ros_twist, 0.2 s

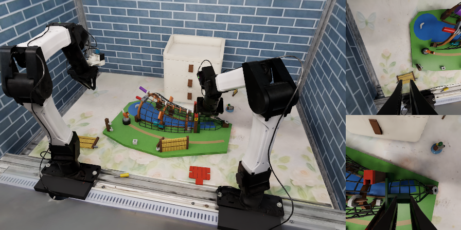R 344 -140 90, 49 8 -87, 15 -99 0, 23. L 272 326 209, 24 -7 -97, -27 -96 1, 16. Camera -467 -153 704, 77 15 -62, 20 -98 0

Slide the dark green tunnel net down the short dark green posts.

right_twist: {linear: {x: 0.000, y: -0.003, z: -0.001}, angular: {x: 0.00, y: 0.00, z: 0.00}}
right_gripper: {position: 0.039}
left_twist: {linear: {x: 0.000, y: 0.000, z: 0.000}, angular: {x: 0.00, y: 0.00, z: 0.00}}
left_gripper: {position: 0.015}
